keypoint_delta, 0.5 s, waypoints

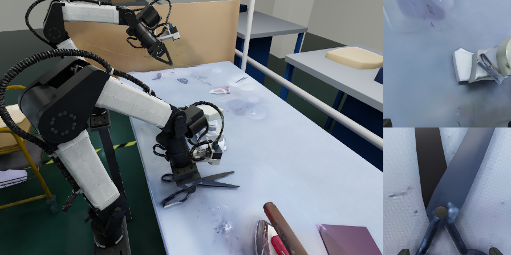R -9 543 476, 22 98 2, 25 -4 -97, 64. L -89 352 938, 70 66 -27, 3 -41 -91, 94. Camera 570, 0 59 81, 100 0 0

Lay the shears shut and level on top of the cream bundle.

R507511506508495504504501512 L500500500500498496500502504
